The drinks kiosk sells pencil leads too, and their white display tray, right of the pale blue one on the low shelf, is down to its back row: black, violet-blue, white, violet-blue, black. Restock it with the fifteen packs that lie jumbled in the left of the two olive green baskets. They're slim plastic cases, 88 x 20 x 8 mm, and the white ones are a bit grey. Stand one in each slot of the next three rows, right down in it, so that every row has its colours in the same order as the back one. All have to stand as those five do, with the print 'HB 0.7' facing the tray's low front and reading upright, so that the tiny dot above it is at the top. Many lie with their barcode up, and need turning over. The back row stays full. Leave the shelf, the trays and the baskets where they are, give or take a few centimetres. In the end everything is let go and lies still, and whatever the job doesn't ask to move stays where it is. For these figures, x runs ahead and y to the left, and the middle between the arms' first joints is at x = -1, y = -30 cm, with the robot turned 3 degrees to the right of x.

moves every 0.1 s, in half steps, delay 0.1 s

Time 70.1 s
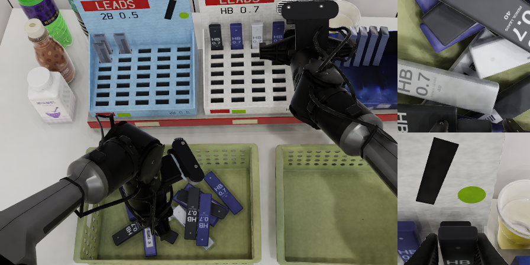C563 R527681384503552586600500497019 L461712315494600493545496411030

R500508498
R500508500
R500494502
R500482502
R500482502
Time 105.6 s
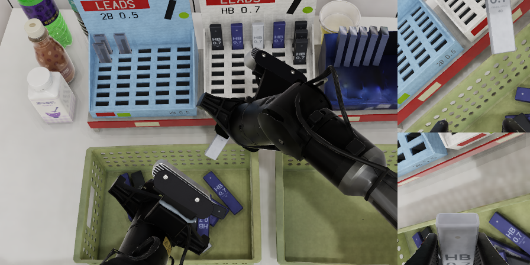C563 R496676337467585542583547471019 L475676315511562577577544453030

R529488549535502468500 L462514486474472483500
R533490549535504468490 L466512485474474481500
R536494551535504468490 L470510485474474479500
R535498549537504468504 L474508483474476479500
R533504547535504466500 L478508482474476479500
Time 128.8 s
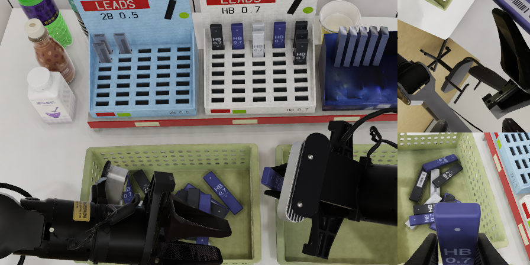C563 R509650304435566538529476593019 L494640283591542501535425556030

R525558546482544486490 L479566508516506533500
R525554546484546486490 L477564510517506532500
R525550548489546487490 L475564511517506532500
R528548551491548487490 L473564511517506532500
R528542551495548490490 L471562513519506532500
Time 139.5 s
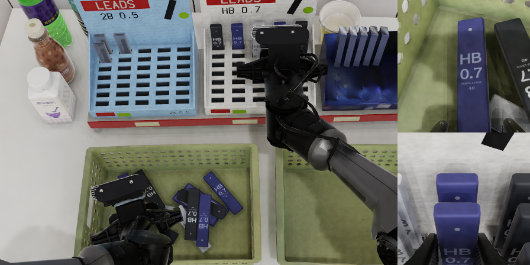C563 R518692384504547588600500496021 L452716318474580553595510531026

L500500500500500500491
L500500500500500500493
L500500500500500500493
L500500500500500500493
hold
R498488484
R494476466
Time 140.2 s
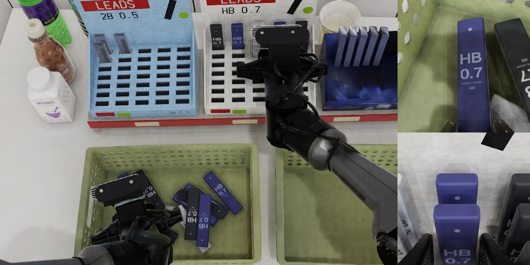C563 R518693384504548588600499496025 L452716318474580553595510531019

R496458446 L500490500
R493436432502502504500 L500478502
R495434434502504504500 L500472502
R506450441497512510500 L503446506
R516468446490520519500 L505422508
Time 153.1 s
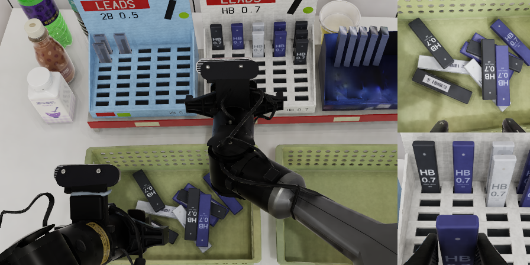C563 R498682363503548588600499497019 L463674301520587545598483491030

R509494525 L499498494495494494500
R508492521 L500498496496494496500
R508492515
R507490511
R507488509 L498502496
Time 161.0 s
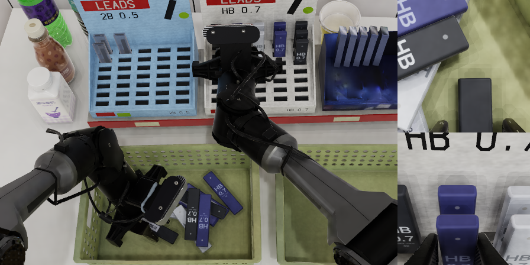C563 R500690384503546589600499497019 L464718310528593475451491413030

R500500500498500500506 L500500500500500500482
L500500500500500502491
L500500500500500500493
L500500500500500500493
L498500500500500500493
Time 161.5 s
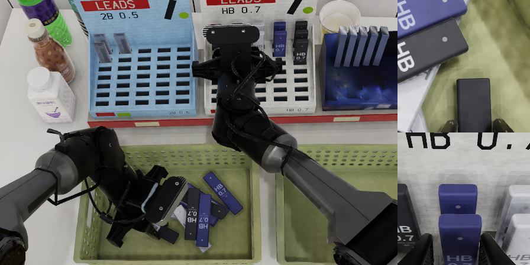C563 R500690384503547588600499497025 L464718310528593475451491413019

hold
R498486482
R496474464
R502460441498500498500 L498490500500502500490
R502444425 L500480502
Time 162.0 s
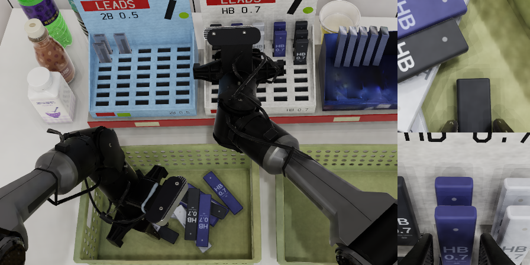C563 R500690382504548587600498497025 L464718310528593475451491413019

R502442425500498498500 L500474502500504500504
R523460431489496489500 L498446502506508497500
R544480437480492480500 L500422502514510497490
R542492455480492480500 L500434502512508497490
R542502457478490480500 L518436496511500489504
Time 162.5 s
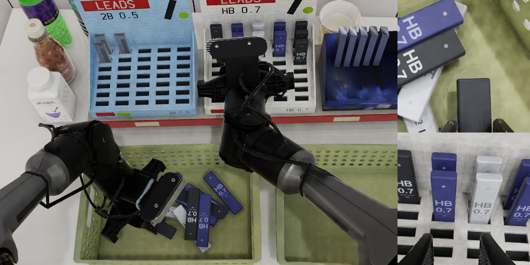C563 R504682368504554584600492501025 L464710311529593479448496415019

R548508457474488481500 L533432490510492481500
R542506463478490484500 L533444490508490483490
R542506459474486485500 L546448483503484476490
R545508453472480483500 L556452478497478470504
R546510443468474481500 L564448477494474464500
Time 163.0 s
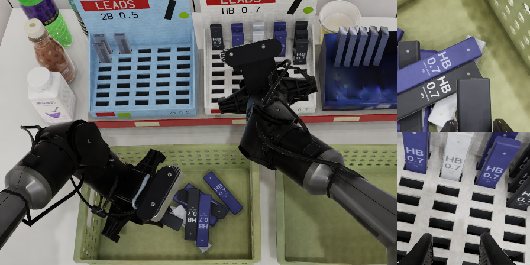C563 R512684361504567574597481512025 L469699310540591487453508412019

R546510437466470483500 L569446483494472462490
R537508434468466487500 L565446485494470462490
R533506430469464489500 L561446488492470463504
R524502427471460493500 L557444490490470463500
R520500425474458497500 L553444492490470463490
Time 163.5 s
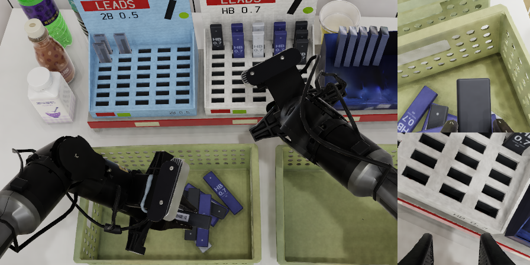C563 R520686349497582557590477538025 L481690306562578493473513405019

R514496426478456500500 L550442495488470465490
R510494425480456504500 L546440495486470463504
R506490425485454506500 L542440498486470463500
R502486425487454509500 L538440496484470463490
R496482426491452513500 L534438498484470463490
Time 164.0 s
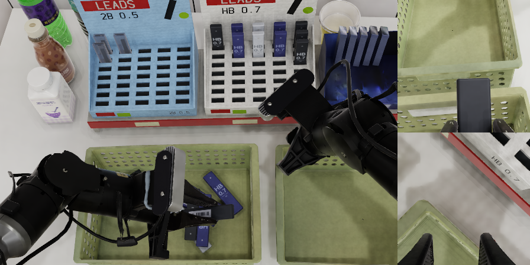C563 R523685335481589541574485566025 L490679305579561502496509400019

R492478428494452515500 L528438501482470464504
R489474431500454516500 L524438501482472464500
R489472431502454518500 L520438502480472464490
R487468435506456521500 L514440503480474464490
R485464437510456523500 L511440505478474464504
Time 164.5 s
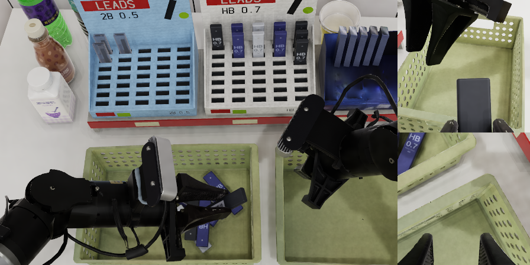C563 R522680322460587530549493587025 L495668305590542513516496401019

R482460442515458525500 L508458503442466468500
R482458444519460524500 L506474501404460470490
R482456446521464524500 L502486502378456469490
R484454447523464526500 L502490502368454470504
R485452451527468525500 L502492500366454468500
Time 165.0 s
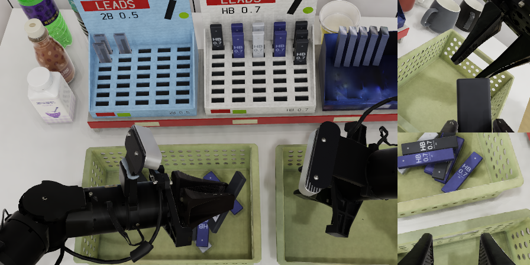C563 R519672311439575525525488596025 L496663305593533519535443426019

R485450455529470525500 L502492500364454468490
R484448459533472525500 L502490500366454470490
R486448461533474525500 L502490500366454470504
R480448466537478524500 L502490500368456470500
R477452468535480522500 L502490500376458471490
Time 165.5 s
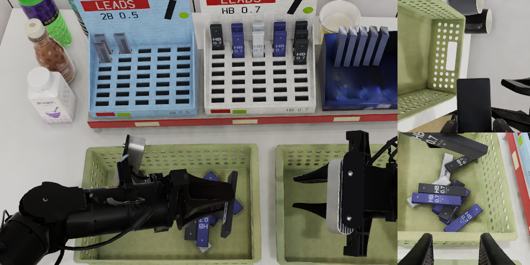C563 R517662304423558527509468594025 L496664305592532520529406519019

R482466478526488517500 L502488500413470479490
R476478486515494510500 L502488500436478485504
R473488495509498505500 L502488500454484487500
R472492497506500503500 L502488502461486488490
R474494497504500504500 L502488502469490491490
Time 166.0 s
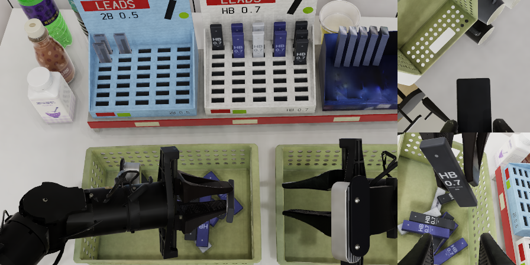C563 R512656301416547528504455589025 L496664305592533520509431572019

R476494499504500504500 L502488502471490491504
R478496500 L502488502475492493500
R478496502502500502500 L502488502475492493490
R478496502 L502488502477492492490
R482498502 L502488502483494494504
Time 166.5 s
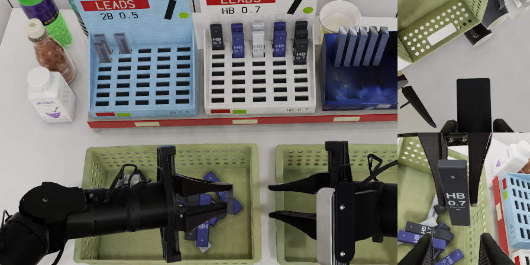C563 R508655300416546528503451587025 L496664305592533520500447585019

R488502503 L502488502491498495500
R494504503 L502488502498500496490
R496504502 L502488502
R496504502 L504488500502500498504
R496502502 L504488500
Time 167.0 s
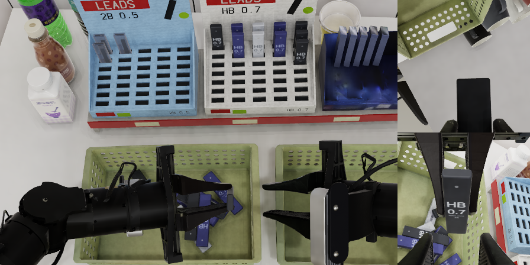C563 R507655300415545528503451587025 L496664305592533520497453588019

R496502500 L502488502502500498490
L502490500
L502492500502500498504
L500496500
L500496500500500500490
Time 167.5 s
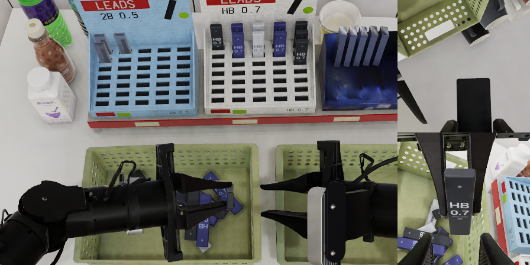C563 R506655300416545529504452588025 L496663306593532520497452588019

hold
L500498498500500500504
hold
L500504498500502502490
L500504500
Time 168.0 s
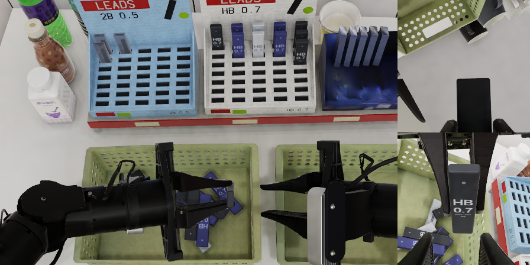C563 R506655300416545528504452588025 L496662306593531521496452588019

L500504500500502500504
hold
L500502500500500500490
hold
L500502500500500500504
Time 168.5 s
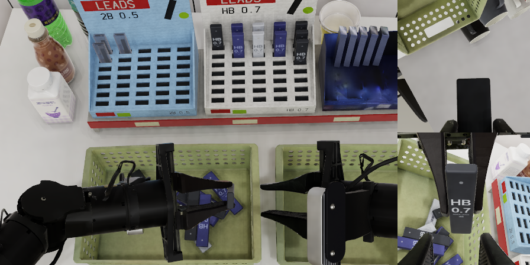C563 R506655300416545528504452588025 L496662305593531520497452588019

R482502504500500504510
R469502507501502506510 L500502502500500500490
R463502510499502506505
R475498507 L500502500498500500504
R478496504
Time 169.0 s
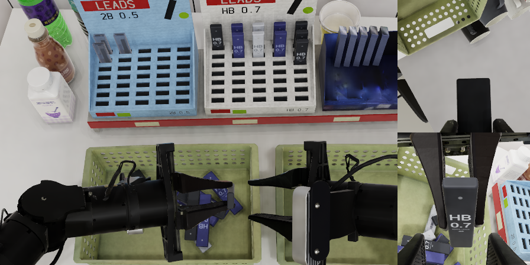C563 R502656301415544529505452588034 L496662305593532520498452588019

R478494502 L500500500498500500490
R478494502
R484496504 L500500500498500500504
R486496503
R484496502 L500500500500500500490
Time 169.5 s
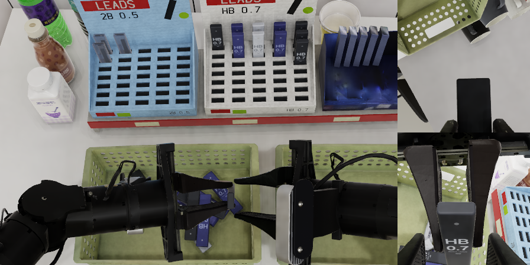C563 R498656302415544529505452588034 L496662305593532520498452588019

R486496501
R488496501 L500500500500500500504
R490498501
R492498501 L500500500500500500490
R496498500
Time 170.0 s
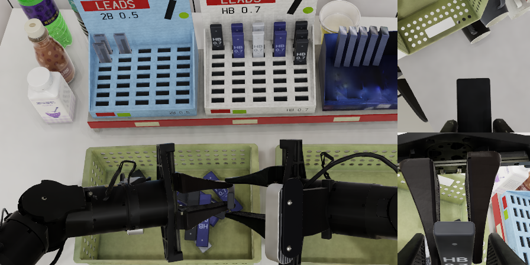C563 R496656302415543529506453588034 L496662305593532520498452588019

L500500500500500500504
hold
L500500500500500500490
R500498500502502502478
R500498500500502502478 L500500500500500500504
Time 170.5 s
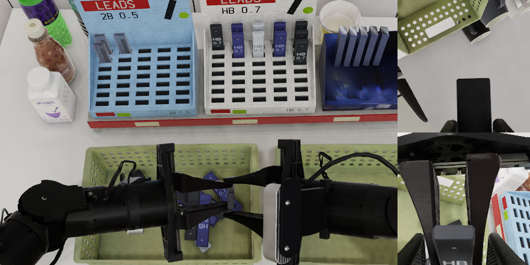C563 R495656302415543529506453588029 L496662305593532520498452588019

R500500500500500500488
R502498502500500500493 L500500500500500500490
R502498502500500502493
R502498500500500502493 L500500500500500500504
hold
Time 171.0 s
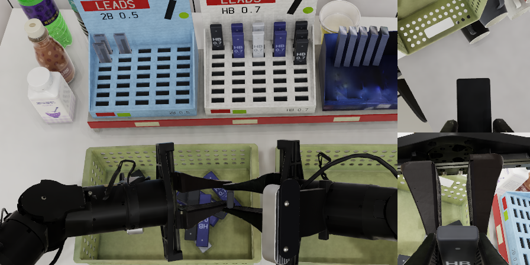C563 R495656302415543529506453588019 L496662305593532520497452588019

L500500500500500500490
hold
L500500500500500500504
L500500500500500500514
L500500500500500500511
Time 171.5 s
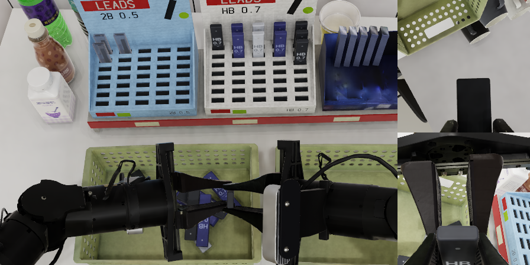C563 R495656302414543529506453588019 L496662305593532520497452588021

L500500500500500500506
hold
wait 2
L484500502
L468498503
R510520503491510491490 L457508490505506508500
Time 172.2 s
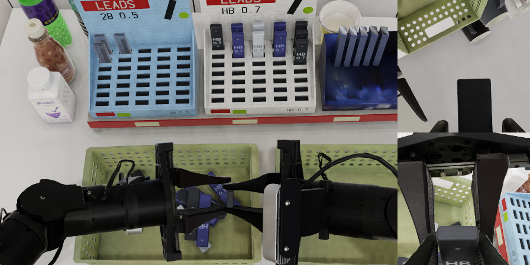C563 R495656302414542529506453588019 L495662306593531520497453588030

R523538508482520482490 L455518475508514515500
R534548515478530478490 L466530459508520523500
R538548520478536478490 L477540452509524527500
R539538526482540484490 L483542454511524529500
R539530530487544487490 L485540455513524531500
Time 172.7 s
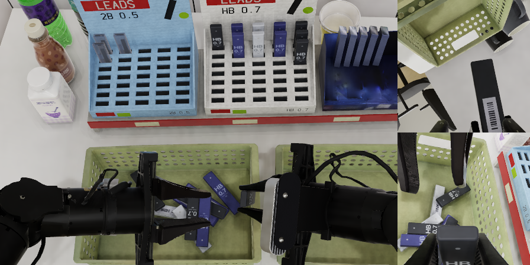C563 R501663304425556535515463592019 L488666301590542512512449585030

R538516534491544493490 L486538459513524531500
R536506536496544496490 L484536463515524531500
R530494539500542504490 L483532468517524530500
R526486537505542508490 L481530472517524530500
R520476538507538513490 L479528476519522530500
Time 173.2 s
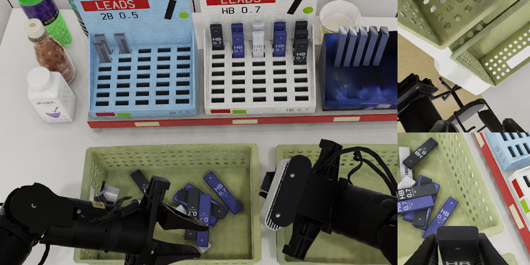C563 R509667310442563551541468586019 L485675293580559501537448577030

R514468537510536517490 L478528478521522528500
R507460531512532521490 L474526485521522528500
R503456528513528525490 L475522491523520528500
R499460524509526525490 L473520495525520528500
R494468523505526526490 L472518497525520528500
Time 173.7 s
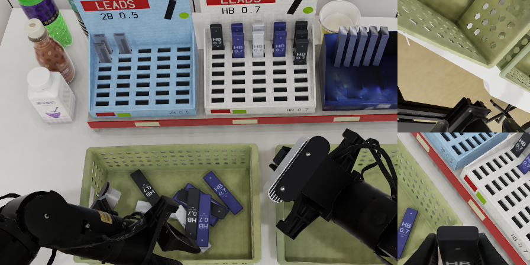C563 R513662317451555568564470570019 L480681289566575497560449562030

R497480526499530524490 L470514503527518527500
R501490532495536525490 L471512507527518525500
R508506537490540519490 L471510511529518525500
R514518539488542515490 L471508513529518525500
R518524538487544511490 L472502517531518523500
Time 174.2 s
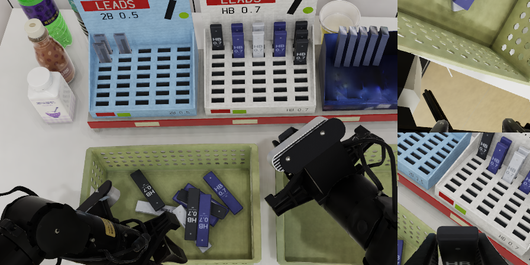C563 R515659323461550578584484552019 L474685289550586500577455545030

R522526538489546509490 L472498523531518523500
R526524537491546509490 L475494527533518523500
R528522537493546509490 L475492529532516521500
R528522541497546508490 L475488531534516521500
R527522545501546510490 L478484535534516521500
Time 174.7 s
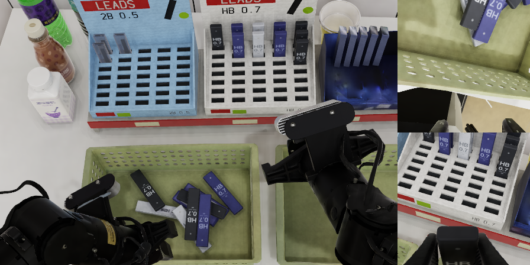C563 R521664330484554582597494523019 L469686292536593511589463526030

R522530558505540508490 L481480534534516517500
R519536568507534507490 L486478536534514515500
R515534563506526503490 L489480529527510511500
R511538565504516502490 L493478529527510509500
R507538562502508500490 L495476527525508505500
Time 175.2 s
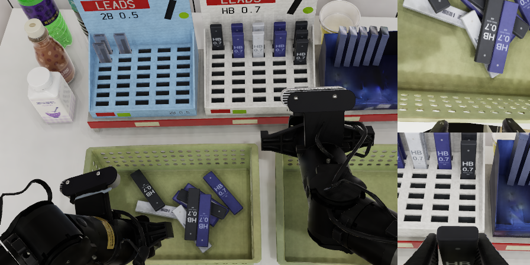C563 R525671341501553585600501499019 L465684297525594524595472510030

R502538558 L497476526523508506500
R495532549 L501478524521508504500
R492522535 L502482518516506500500
R491514533 L502482518516506500500
R491510531 L502480518516506500500
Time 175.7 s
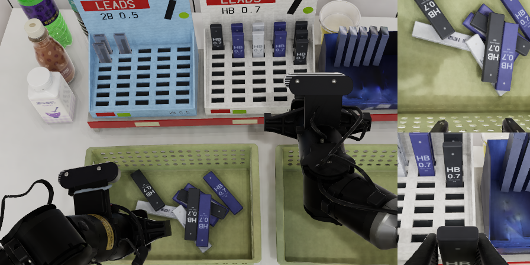C563 R527678350504554584600500495019 L463682300521592532597477503030

R493508531 L504478520518506500500
R493508527 L504478518518506500500
R493508525 L504478518516504498500
R492508523 L506478517516504498500
R492506523 L506478515514504499500
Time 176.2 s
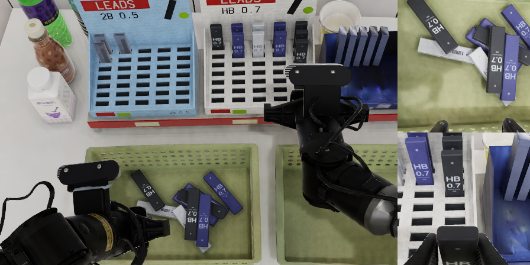C563 R527679355504553584600501494019 L462680302519591538598480498030

R492506521 L506480515514504497500
R492504515502496498490 L505484512512504497500
R493504511502494496490 L507486509510504495500
R493502509502494496490 L507488507508502495500
R493502507502496496490 L507488507508502495500
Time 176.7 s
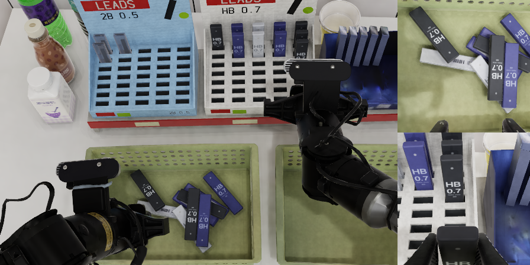C563 R527680357504553584600502494019 L462679303518590541598482496030

R493504507 L507488507508502495500
R491502507 L507490507506502495500
R492502505 L504494504
R494500503 L502496502
hold
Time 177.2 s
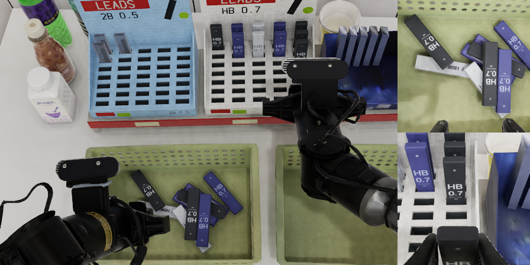C563 R527680358504553585600500495019 L463678304521588543598480495030

hold
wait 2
R499502530 L515514508492502505500
R498502559 L530526515485504510500
R500502558 L532528513485506510500
R506504556 L535540512479506512500
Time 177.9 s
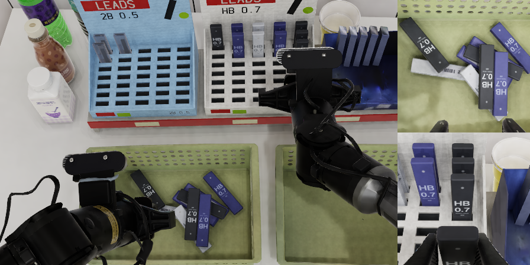C563 R525680363503552585600499497019 L465679306519589540598482494030

R506504556 L540550516475506515500
R505504550 L544558519471508515500
R504506536 L540560516471506515500
R502506522 L527548509477506512500
R501506512 L521542506481504510500
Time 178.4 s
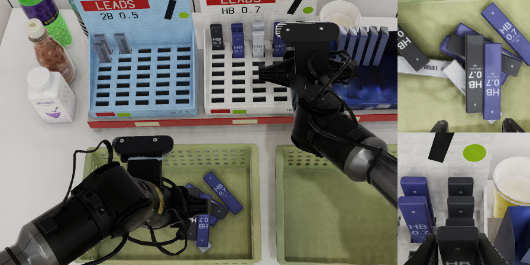C563 R526681374504552585600498497019 L474688310512596526599489492030

R503504506 L514540503481502508500
R502504502 L512538501483502508500
R502502502 L510532499485502508500
L506524497488502505500
R502502502 L504520496488502505500
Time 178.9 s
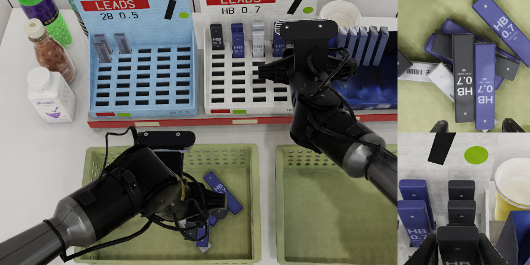C563 R526682375504552585600498497019 L478694312509598517599492491030

L502520496488500505500
R502504500 L504522496488500505500
L502524496489500507500
L501524494487502507500
L499518494488502505500
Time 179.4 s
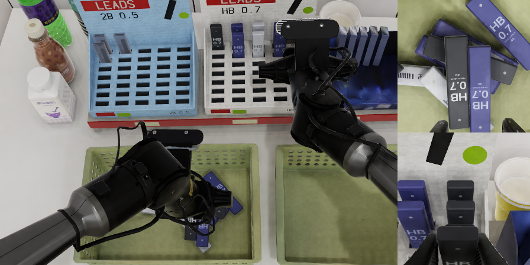C563 R526682375503553585600499497019 L480697313508599514599493490030

L497512492492500503500
L495510490492500503500
L495508490494500505500
L493508491492500505500
L493508491494498505500
L493508493494500503500
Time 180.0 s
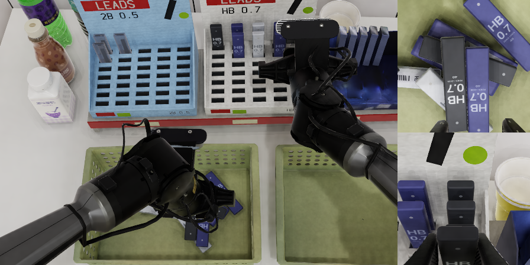C563 R526682375503553585600499497019 L480698313507599512599494490030

L497506494
L498504496
L498502496
hold
hold
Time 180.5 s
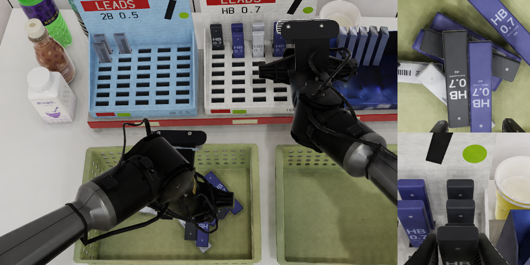C563 R526682375503553585600499496019 L480699312506599510599495490030

hold
L501512528498498504500
R500502500500498500490 L502522554495498507500
L503524566495498507500
R500500502 L501526570495498507500
L499528566495498507500
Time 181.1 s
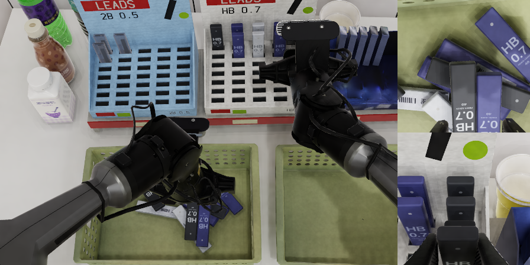C563 R526683375503553585600500497019 L479703320502600507600498492030

L499520548494500505500
R500498502 L499522530494500505500
R500500502 L500526520492500505500
R500502502 L503528512492500505500
R500502500 L503526508492500505500
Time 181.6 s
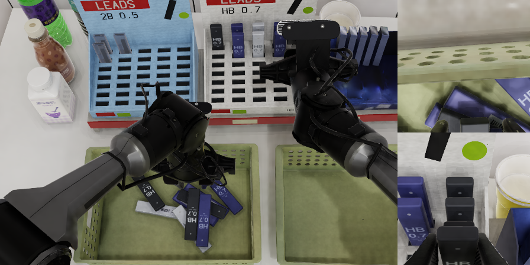C563 R526683375503553585600500497019 L479709328498600501600502492030

R500504500 L502518504494500505500
R500506500 L502512504
R500508500 L502508504498500502500
R500512500 L502506504
R502512500 L502502498
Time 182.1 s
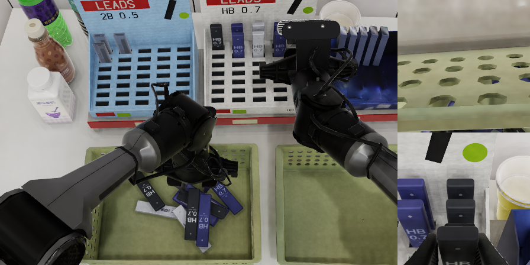C563 R526683375502553585600500497019 L479714328495600497600505492030

R502512498 L501500494
R502512498 L501500488
R502512500 L499500486
R500512500 L501498486
R500512500 L504496485
